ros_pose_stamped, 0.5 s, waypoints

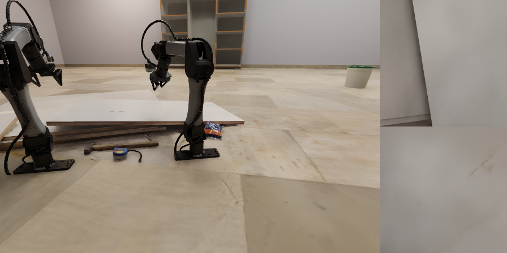R 331 -155 255, 53 23 -82, 63 -75 19, 50. L 272 354 295, 45 0 -89, 1 -100 1, 93. Camera -738 -174 430, 92 -14 -36, -15 -99 -1
right_pose: {position: {x: 0.3312, y: -0.1546, z: 0.2548}, orientation: {x: -0.885, y: -0.351, z: -0.304, w: 0.011}}
right_gripper: {position: 0.0499}
left_pose: {position: {x: 0.2718, y: 0.3541, z: 0.2955}, orientation: {x: 0.973, y: 0.007, z: 0.230, w: 0.004}}
left_gripper: {position: 0.0932}

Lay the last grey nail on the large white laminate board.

right_pose: {position: {x: 0.3146, y: -0.1845, z: 0.2588}, orientation: {x: -0.912, y: -0.294, z: -0.288, w: 0.011}}
right_gripper: {position: 0.0504}
left_pose: {position: {x: 0.2718, y: 0.3541, z: 0.2957}, orientation: {x: 0.973, y: 0.007, z: 0.230, w: 0.004}}
